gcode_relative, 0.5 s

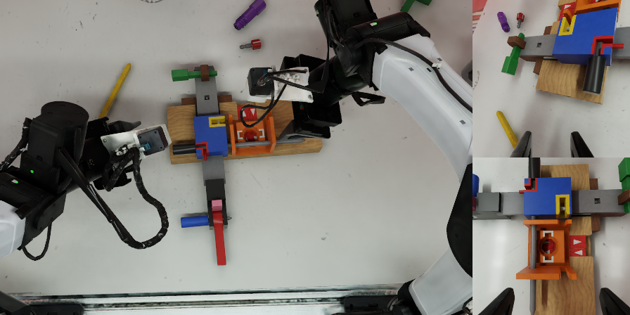R 314 -112 110, -3 50 -86, 100 7 1, 78. L 283 119 83, 55 -53 -65, -84 -30 -46, 32. Camera 0 0 854, 31 -5 -95, -3 -100 4

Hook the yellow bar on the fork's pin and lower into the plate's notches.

T1 G91 G1 X0.0 Y0.2 Z-0.3 A0.1 B0.0 C0.1 S77.5
T2 G91 G1 X29.2 Y49.3 Z-3.5 A7.5 B21.6 C30.9 S32.0
